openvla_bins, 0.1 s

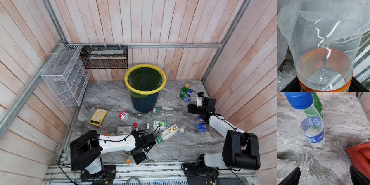R 409 103 927, 2 -15 99, 100 5 -2, 83. L -13 391 794, -1 65 76, 52 65 -55, 67. Camera 891, 0 -63 -77

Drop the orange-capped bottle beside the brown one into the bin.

132 134 120 111 129 129 229 126 125 123 127 126 129 152
